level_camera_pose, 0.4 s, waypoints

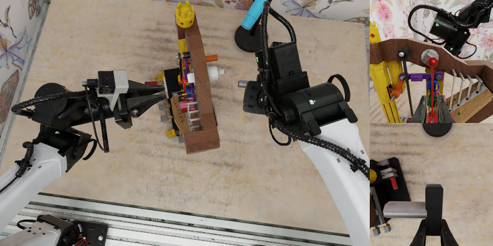R 176 570 216, 3 90 43, 99 2 -12, 18. L -54 478 187, 98 -6 20, 20 0 -98, 14. Camera 764, -1 97 25, 100 1 0
R544642304503590543599502488018 L487619297598494520520500402014

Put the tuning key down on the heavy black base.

R545675307510597524589502455004 L487619297598494520520500402013
